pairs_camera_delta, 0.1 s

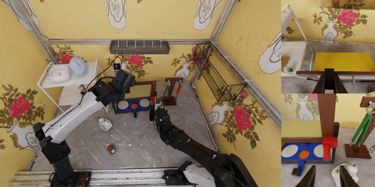R 90 85 742, -13 -49 86, 99 -9 10, 40. L -114 -56 657, -12 -33 94, 99 -8 10, 16. Camera 801, 1 -65 -76

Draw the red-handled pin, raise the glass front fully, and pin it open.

R: rotation rx=+0.1 ry=-0.1 rz=+0.0 grip=+1 | L: position x=+2 y=+8 z=+6 rotation rx=-2.1 ry=-0.1 rz=+1.5 grip=+24
